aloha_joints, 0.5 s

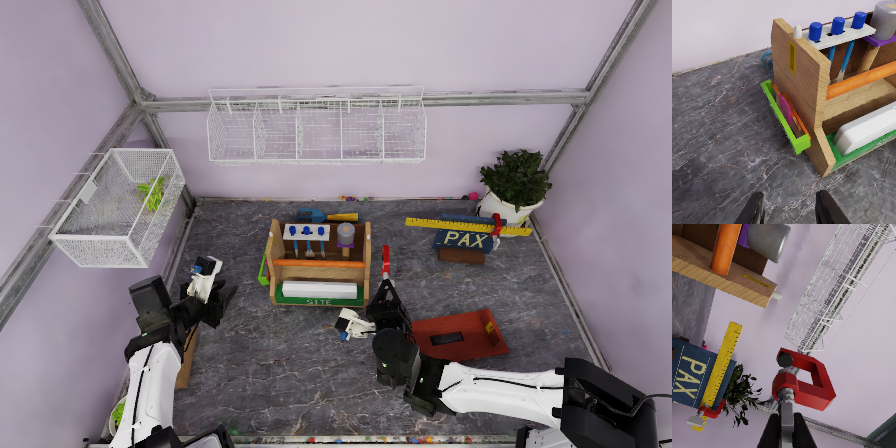R joints 64 91 43 39 65 -107, 303 -38 219, 100 -4 -5, 6 41 91, 5. L joints 26 68 39 -14 45 33, 332 328 167, 78 -42 -47, -48 -88 0, 29. Camera -60 60 872, 64 1 -77, 0 -100 -2
[0.445, 1.179, 0.688, -0.237, 0.783, 0.568, 0.32, 1.116, 1.582, 0.755, 0.674, 1.135, -1.866, 0.06]

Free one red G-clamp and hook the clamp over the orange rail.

[0.445, 1.179, 0.688, -0.237, 0.783, 0.568, 0.32, 1.204, 1.800, 1.053, 0.445, 1.225, -1.731, 0.00]
